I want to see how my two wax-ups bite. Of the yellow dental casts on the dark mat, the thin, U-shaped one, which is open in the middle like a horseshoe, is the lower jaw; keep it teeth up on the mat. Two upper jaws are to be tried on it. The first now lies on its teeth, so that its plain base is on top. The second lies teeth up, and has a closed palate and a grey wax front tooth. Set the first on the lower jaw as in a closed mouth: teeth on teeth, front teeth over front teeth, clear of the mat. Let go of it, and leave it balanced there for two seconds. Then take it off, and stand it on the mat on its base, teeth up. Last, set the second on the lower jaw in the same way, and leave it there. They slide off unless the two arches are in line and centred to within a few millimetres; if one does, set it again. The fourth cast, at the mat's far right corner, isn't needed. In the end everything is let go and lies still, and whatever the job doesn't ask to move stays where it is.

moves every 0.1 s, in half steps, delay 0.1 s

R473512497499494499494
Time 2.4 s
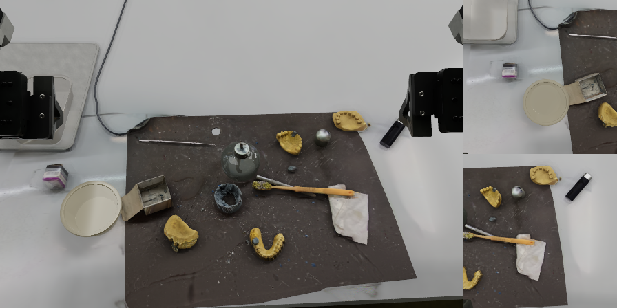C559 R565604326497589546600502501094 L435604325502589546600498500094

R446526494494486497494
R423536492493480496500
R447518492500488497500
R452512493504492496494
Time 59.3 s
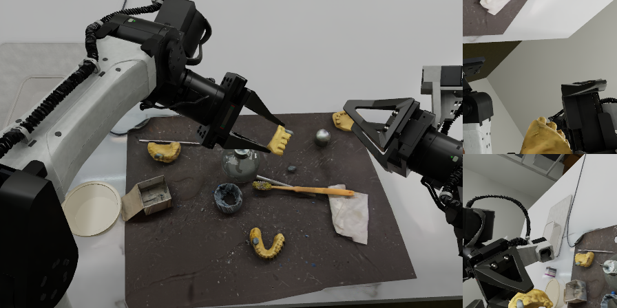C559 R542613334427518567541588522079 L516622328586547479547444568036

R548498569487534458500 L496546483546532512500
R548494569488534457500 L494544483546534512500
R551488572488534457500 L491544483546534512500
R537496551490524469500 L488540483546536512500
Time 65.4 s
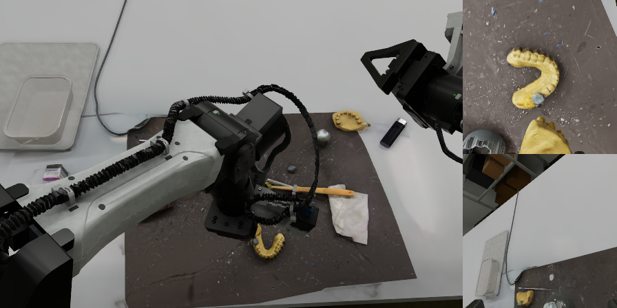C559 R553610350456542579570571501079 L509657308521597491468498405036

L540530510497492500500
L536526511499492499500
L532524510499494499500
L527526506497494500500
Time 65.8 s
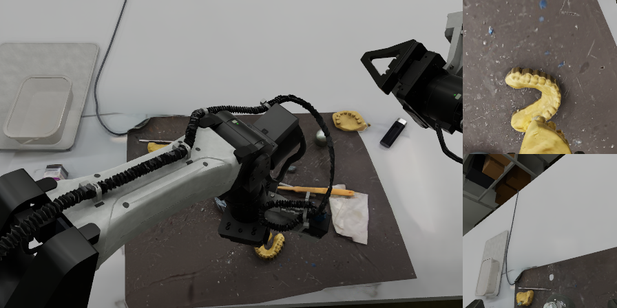C559 R553610350456542579570571501079 L513660307522597491469498405036

L524530503496494502500
L523532502496494502500
L521534501494494503500
L517532499494494503500
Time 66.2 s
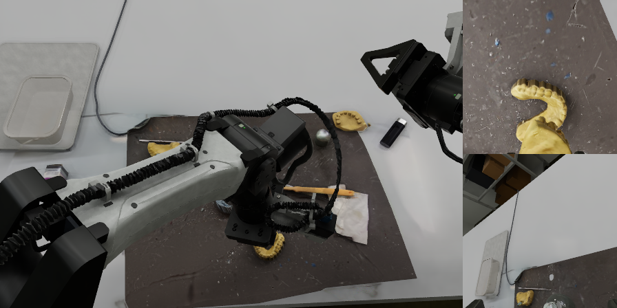C559 R553610350456542579570571501079 L515661308523597492470500405036

L511530500493494505500
L508528500495496506500
L506528500495496506500
L504526498495496506500
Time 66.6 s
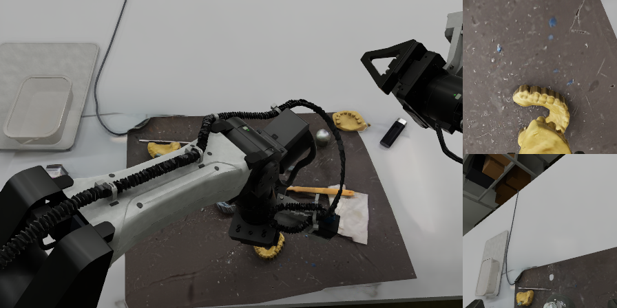C559 R553610350456542579570571501079 L516662307523597492470499405036

L506526500495496506500
L503522500496496504500
L504512501
L503500503
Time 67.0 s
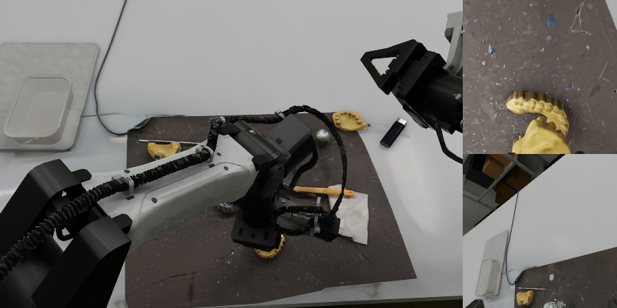C559 R553610350456542579570571501079 L516665307521597490471496404036

hold
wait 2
L504502498
L508506497
L510510495
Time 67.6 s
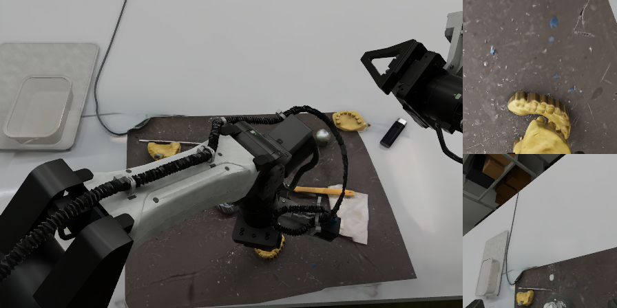C559 R553610350456542579570571502079 L517665307521597491472497404036

L506514497
L501516499
L499514499
L496514496
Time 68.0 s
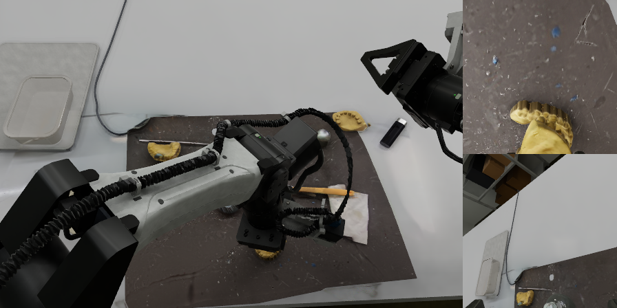C559 R553610350456542579570571502079 L518666307522597491471498404036

L494512495
L493512493
L493510493
L493512493
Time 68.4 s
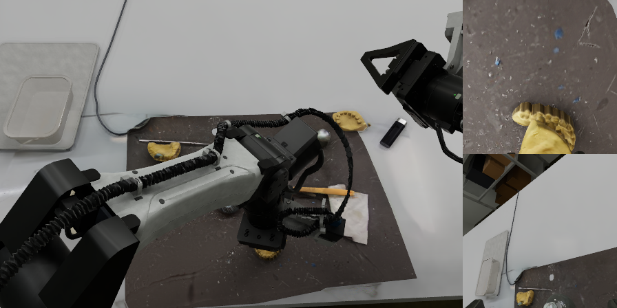C559 R553610350456542579570571502079 L518666307522597492472498404036

L494510495
L497506497
hold
hold
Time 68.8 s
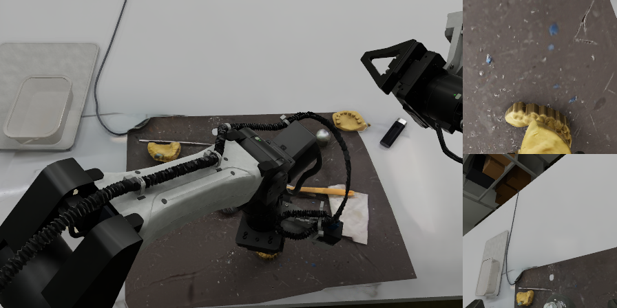C559 R553610350456542579570571502079 L518668307521597491472497404036

hold
L500500500500500500517
L500500500500500500517
L500500500500500500512
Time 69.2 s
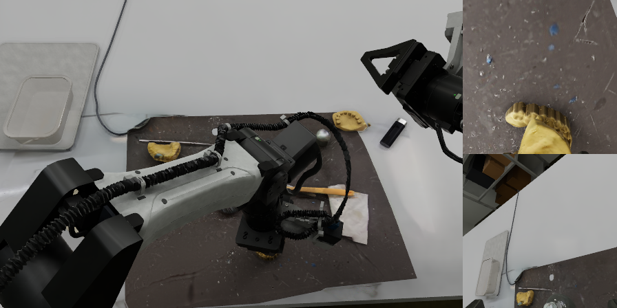C559 R553610350456542579570571502079 L518668307521597491472497404052

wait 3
L494480500
L489460503
L487434505
L485410508
L485384508
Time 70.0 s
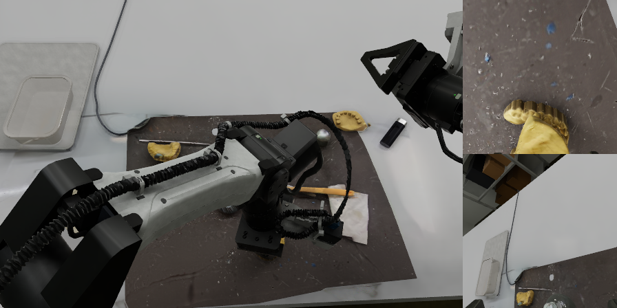C559 R553610350456542579570571502079 L518665307520597490472496404052

L476366508
L473390502
L474422495
L474456487
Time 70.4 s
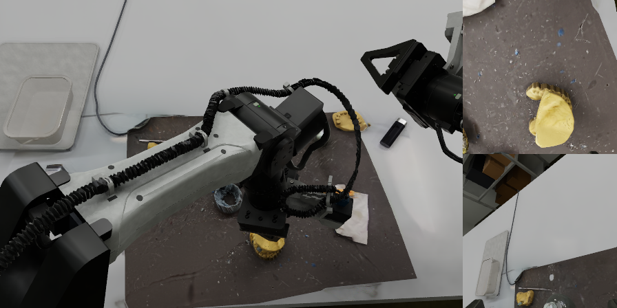C559 R553610350456542579570571502079 L518652309522597492473498404052

L480466489
L486466495
L489466498
L492466500
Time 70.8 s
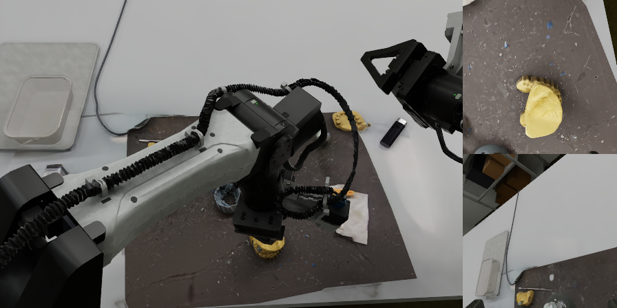C559 R553610350456542579570571502079 L516652307519598489472495404052

L494470503
L499482501
hold
L501504499
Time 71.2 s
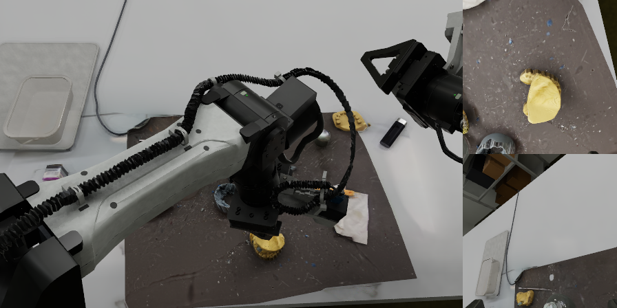C559 R553610350456542579570571502079 L515647308521597491471498404052

L503504500
L503504500
L503504500
L503504500
L503504500
L503504500
L503504500
L503504500
L503504500
L503504500
L503504500
L501504501
L503504500
L503504500
L501504501
L501504501
L501504501
L501504501
L501504501
L501504501
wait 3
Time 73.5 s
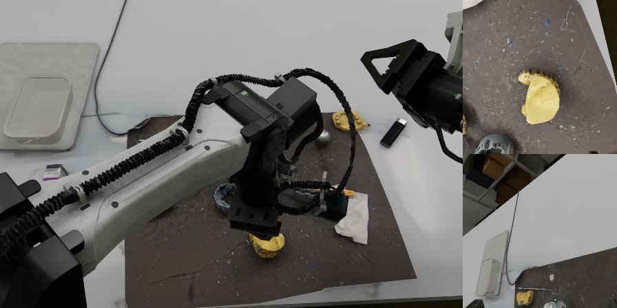C559 R553610350456542579570571502079 L515648308521597491471497404052

hold
